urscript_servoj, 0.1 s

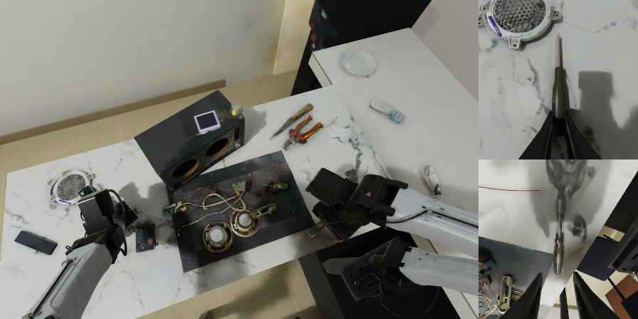R joints 27 74 45 -61 0 105, 167 -221 67, -1 0 -100, -97 -22 1, 46. L joints -4 112 60 -7 -13 -18, 447 318 14, 53 19 -83, 31 -95 -1, 18. Camera 171 40 720, 37 -17 -91, -41 -91 0
servoj([0.4795, 1.2957, 0.7858, -1.0701, -0.0054, 1.8245]) # right
rq_move(132) # right
servoj([-0.0640, 1.9468, 1.0534, -0.1167, -0.2187, -0.3174]) # left
rq_move(207) # left

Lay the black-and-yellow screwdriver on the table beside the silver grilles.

servoj([0.5266, 1.3300, 0.7360, -0.9813, -0.0061, 1.9023]) # right
rq_move(130) # right
servoj([-0.0645, 1.9459, 1.0622, -0.1319, -0.2118, -0.3113]) # left
rq_move(157) # left
